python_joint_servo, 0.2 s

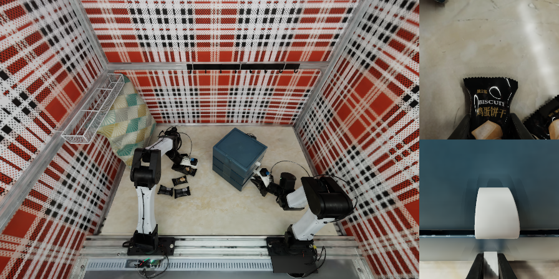R joints 0 98 14 52 -44 -24, 308 -192 40, 62 69 -38, 74 -67 0, 13. L joints -7 129 94 -62 29 104, 379 177 14, -17 -47 -87, -95 32 0, 37. Camera -120 49 895, 64 0 -77, 0 -100 0
right.servo_j([0.002, 1.709, 0.238, 0.905, -0.761, -0.422])
right.gripper.move(0.013)
left.servo_j([-0.122, 2.248, 1.633, -1.086, 0.506, 1.810])
left.gripper.move(0.037)

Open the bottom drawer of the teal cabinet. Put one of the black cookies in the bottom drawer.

right.servo_j([-0.155, 1.610, 0.174, 0.669, -0.943, -0.627])
right.gripper.move(0.000)
left.gripper.move(0.032)
